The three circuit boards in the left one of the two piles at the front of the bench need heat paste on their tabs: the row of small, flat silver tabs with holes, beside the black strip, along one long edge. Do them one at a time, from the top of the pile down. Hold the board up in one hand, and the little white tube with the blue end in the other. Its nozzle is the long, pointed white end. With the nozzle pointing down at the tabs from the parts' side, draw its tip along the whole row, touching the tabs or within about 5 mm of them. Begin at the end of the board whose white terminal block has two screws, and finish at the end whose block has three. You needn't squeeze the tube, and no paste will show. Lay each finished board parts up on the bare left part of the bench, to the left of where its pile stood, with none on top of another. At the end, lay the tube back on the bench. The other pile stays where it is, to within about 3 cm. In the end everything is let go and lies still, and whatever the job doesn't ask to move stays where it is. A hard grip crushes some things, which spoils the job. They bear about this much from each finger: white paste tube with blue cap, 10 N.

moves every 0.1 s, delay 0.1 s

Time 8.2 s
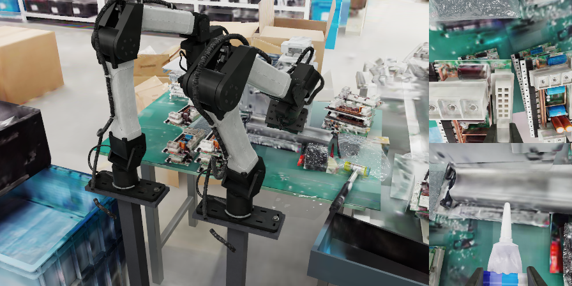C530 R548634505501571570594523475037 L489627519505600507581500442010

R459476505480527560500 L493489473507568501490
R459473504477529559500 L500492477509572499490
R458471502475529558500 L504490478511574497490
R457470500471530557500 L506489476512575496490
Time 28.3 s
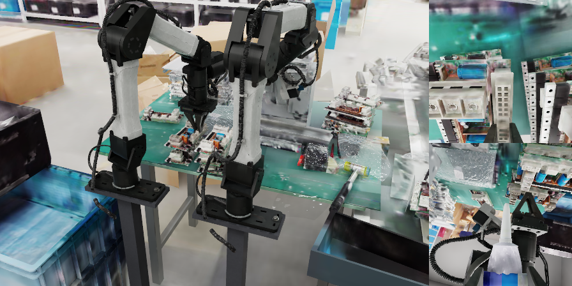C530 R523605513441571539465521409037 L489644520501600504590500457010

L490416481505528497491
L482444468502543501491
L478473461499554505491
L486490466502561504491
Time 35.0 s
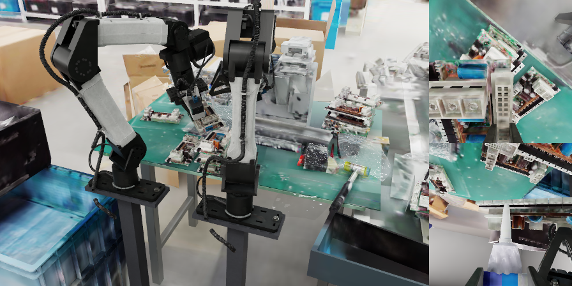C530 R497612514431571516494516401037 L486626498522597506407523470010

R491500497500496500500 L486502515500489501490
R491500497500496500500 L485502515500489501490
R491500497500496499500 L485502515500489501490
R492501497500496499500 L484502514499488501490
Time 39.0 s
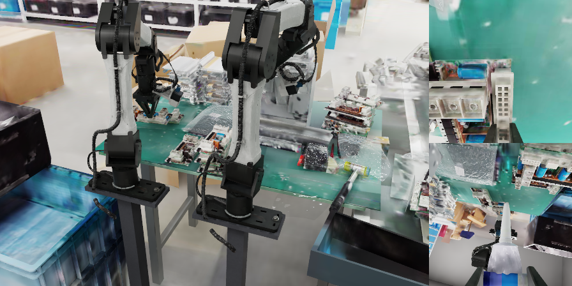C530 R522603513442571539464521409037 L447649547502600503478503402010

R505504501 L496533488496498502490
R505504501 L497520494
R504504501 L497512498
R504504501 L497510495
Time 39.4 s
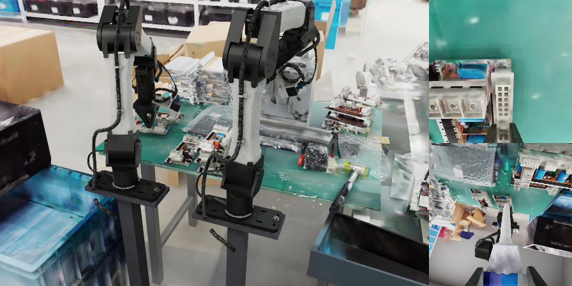C530 R523604513441571539464520409037 L446657546501600501480501402010

R502503501 L497510493497500502490
R501502501 L497510491497500502490
L497510491497500502490
L498508492497500501514
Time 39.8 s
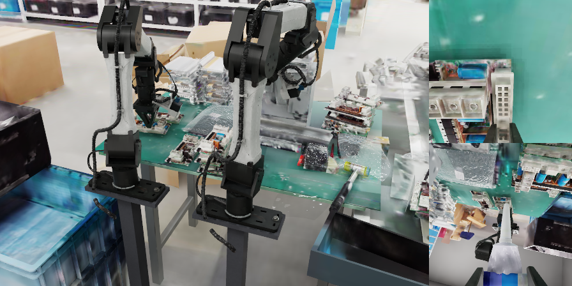C530 R523605513442571539464521409037 L446657546501600501481502402010

L499505494498500501513
L500503498499500500511
L500502497
L500502497
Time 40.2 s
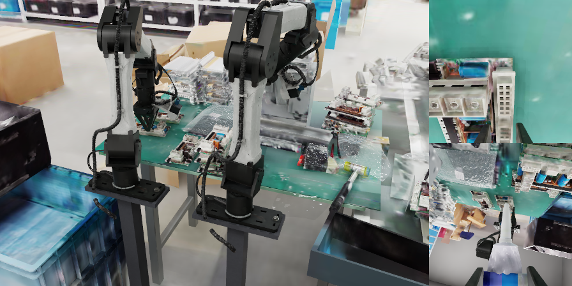C530 R523605513442571539464521409037 L446659545500600501481500402022

L500502497
L500501498
L500501498
L500501498
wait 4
L501482504502500500500
L501465509503500500500
L507442508506496500500
L512423508509493499500
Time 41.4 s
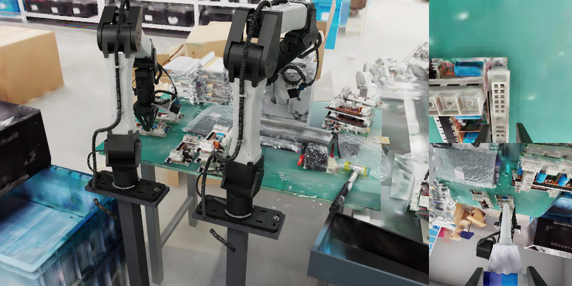C530 R523605513441571539464521409037 L446658544500600499481498402022

L534440490509475498508
L554463474507460497508
L569486462505446494500
L570499458504436492500
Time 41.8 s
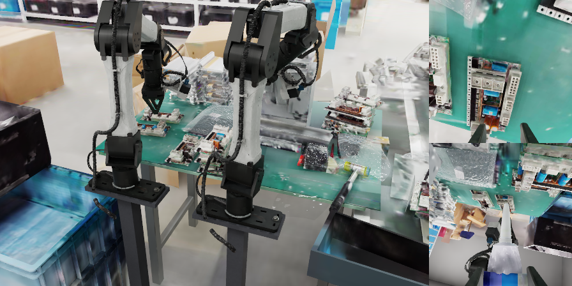C530 R523605513441571539464521409037 L457643543501600507502507400029

L563498462506428490500
L562493468510424488500
L557491470511426486500
L553492470511429484500
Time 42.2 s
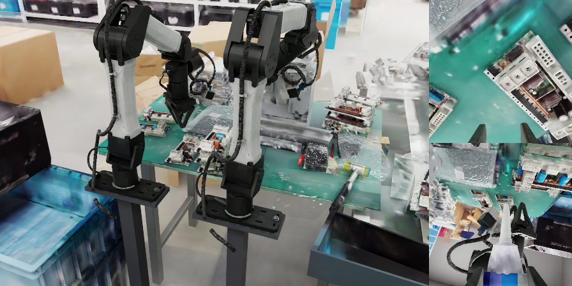C530 R523605513441571539464521409037 L476647527501600504555503416029

L541491478510441485500
L530490489509453487500
L518495501507469492500
L509502507504481497500
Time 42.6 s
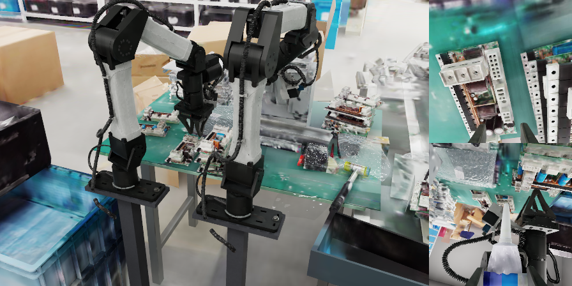C530 R523605513441571539464521409037 L486648516504600508588500453029

L506501508504490499500
L506500507504495499500
L506497508505497499500
L506495508506499498500
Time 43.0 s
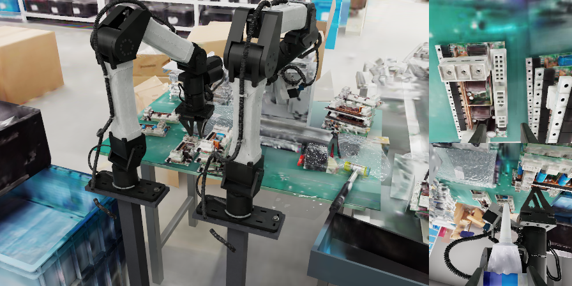C530 R523605513441571539464521409037 L487650516503600507593500464029

L506495508506499498500
L506495508506500498500
L506495506505500499500
L504496504504500499500
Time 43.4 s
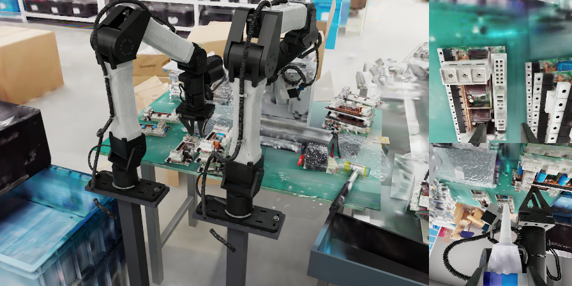C530 R523605513441571539464521409037 L487650517503600509594500465029

L503496503
L501496503
L501496502
L501497501
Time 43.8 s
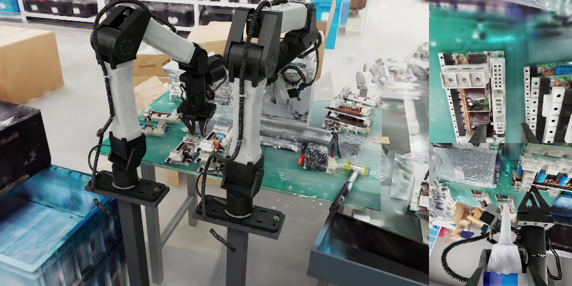C530 R523605513441571539464521409037 L488650518503599511594501465029

L501497501
L501497501
L501497500
L501497500
L501498500
hold
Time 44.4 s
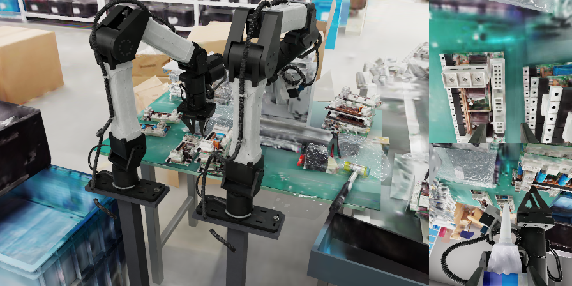C530 R523605513441571539464521409037 L488649518504599512594501465029

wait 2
L499504501496501500500
L498508501493501500500
L497516502489501500500
L496525502486501500500
L497528500487502500500
L500526497490503500500
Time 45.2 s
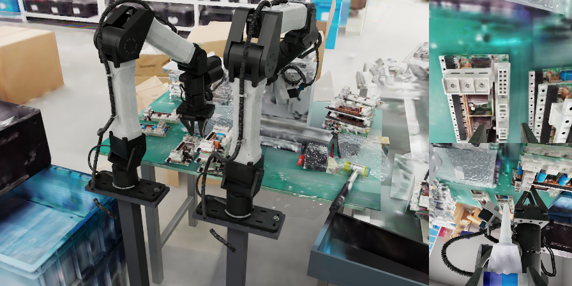C530 R523605513441571539464521409037 L487651519503600508594499467029

L504520498494504498500
L503519498495503499500
L500517496495503500500
L498516494495502500500
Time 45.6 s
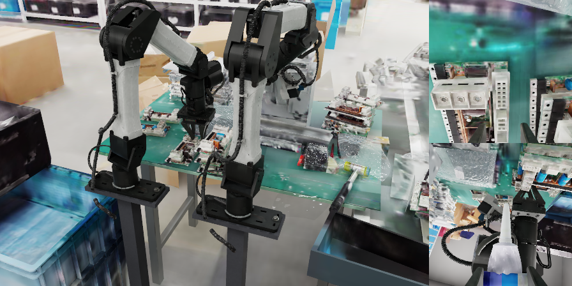C530 R523605513441571539464521409037 L488655520504600505594498467029

L497514493494502501500
L497514492494502501500
L497513492494502501500
L497513492494502501500
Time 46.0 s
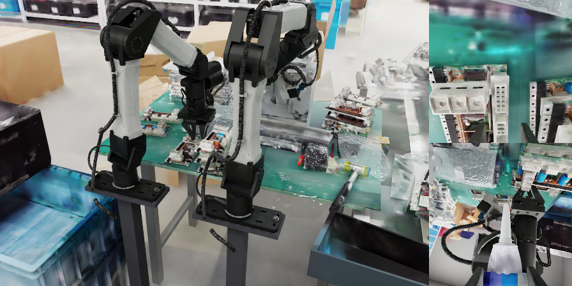C530 R523605513441571539464521409037 L488656521505600505594497467029

L496512493495502501500
L497508495496502501500
L498503498
hold
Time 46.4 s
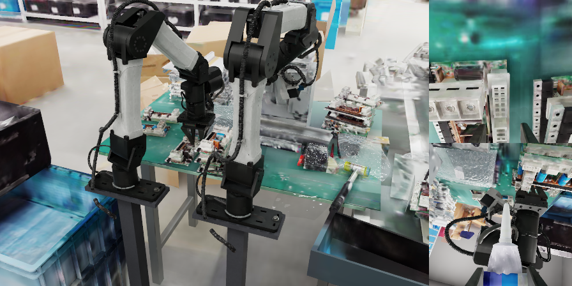C530 R523605513441571539464521409037 L487659519504600500594497465029

hold
hold
hold
L500499501500499500470
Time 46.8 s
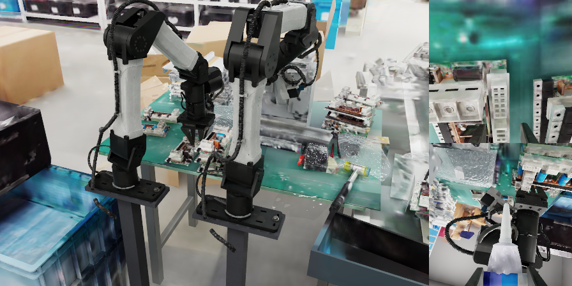C530 R523605513441571539464521409037 L487659519504600500593496464029

L500499501500499500470
L500499501501500500488
L501499501501500500490
L501499501501500500490
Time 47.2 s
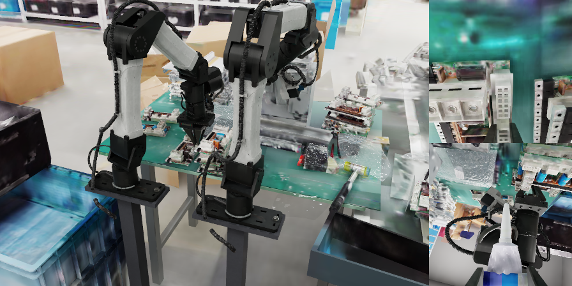C530 R523605513441571539464521409037 L487659519504600500593496465010

L500500501500500500490
L505484506502500499490
L509469512503500498490
L511445514505500496490
L509428512506500495490
L501420501504500497490
L494417492
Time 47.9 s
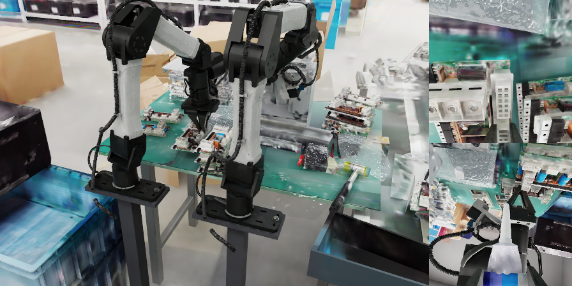C530 R523605513441571539464521409037 L492647524508600505593494464010

L487419483500501500490
L482423477499502501490
L476449465498520504490
L473472457497538506490
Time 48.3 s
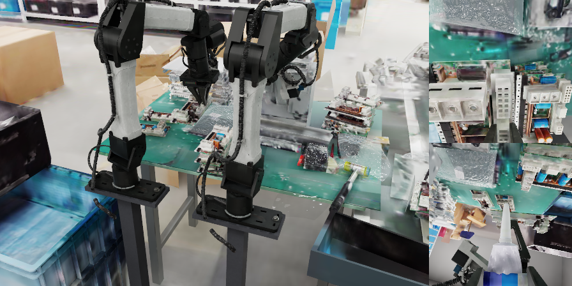C530 R523605513441571539464521409037 L491625524510599507593494463010

L481488463502553504490
L492495472508561501490
L500496477511566499490
L504494478513569497490
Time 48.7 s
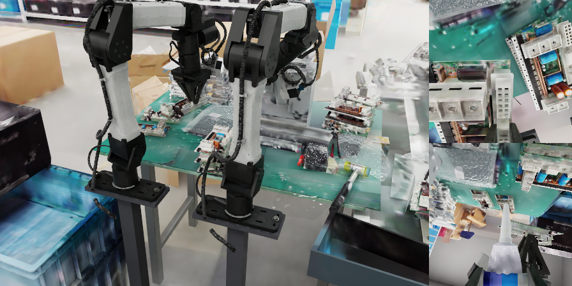C530 R523605513441571539464521409037 L485622515508600504568498426010

L507493479514570496490
L508494479514570496490
R497500500500499500500 L510495477514570496490
R495501500500498500500 L511496476515570496490
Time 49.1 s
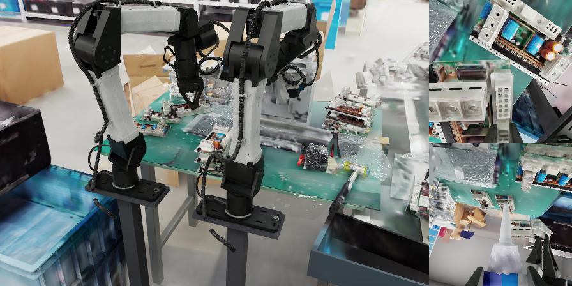C530 R523605513441571539464521409037 L486623508511599505509504400010

R488502501499495500500 L511496475515569496490
R483503501499493500500 L512496475515569495490
R473505501498490501500 L512496474515569495490
R468506501497488501500 L513497473515568495490
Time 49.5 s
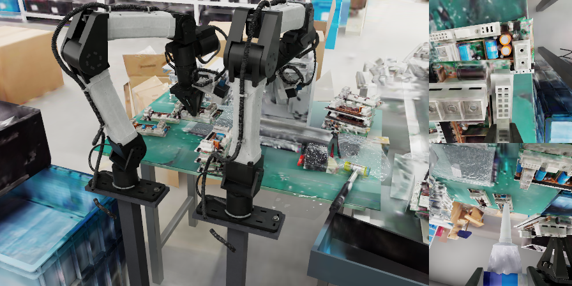C530 R522605513440571538466520408037 L487624501515599506453512413010

R465507500497487501500 L512497474514562494490
R465507499497487501500 L511497477513555494490
R470506497497489501500 L510496482511543494490
R474506497497490501500 L509495486509534494490
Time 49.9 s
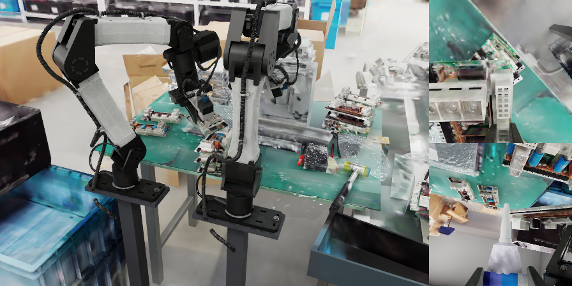C530 R512606514435571528479518404037 L489626493519598505412519457010

R481505497498493500500 L509499492504522496490
R485504497498494500500 L508504496501513499490
R491503498499496500500 L507504497500508499490
R495502499 L507503497499505499490
